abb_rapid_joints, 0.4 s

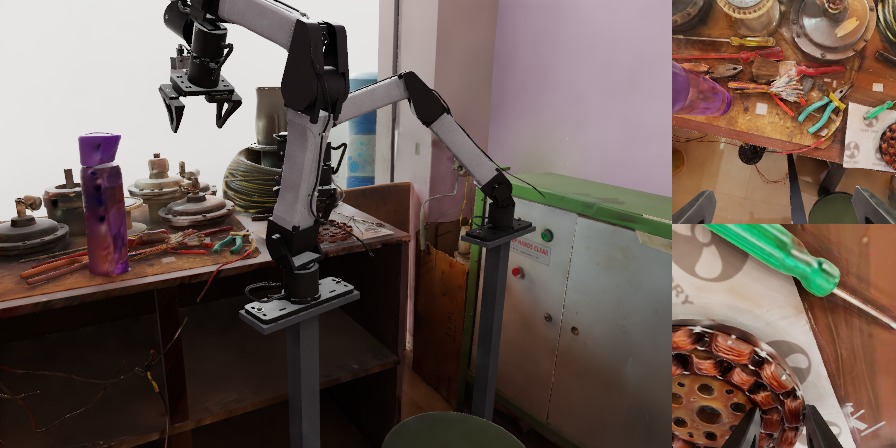R joints 49 133 113 -70 0 -10, 290 31 34, -2 0 -100, 86 -52 -2, 32. L joints 11 76 98 -85 6 11, 270 352 295, 44 0 -90, -1 -100 0, 92. Camera -695 824 413, 73 -62 -30, -65 -76 0
T_ROB_R: MoveAbsJ [49.3,132.8,113.1,-70.4,-0.1,-9.9], vmax, fine, tool0;
T_ROB_R: g_MoveTo 32.2;
T_ROB_L: MoveAbsJ [11.5,76.4,98.0,-85.2,6.1,10.8], vmax, fine, tool0;
T_ROB_L: g_MoveTo 92.0;

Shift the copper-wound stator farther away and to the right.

T_ROB_R: MoveAbsJ [47.9,129.7,115.3,-75.7,0.8,-11.3], vmax, fine, tool0;
T_ROB_R: g_MoveTo 0.0;
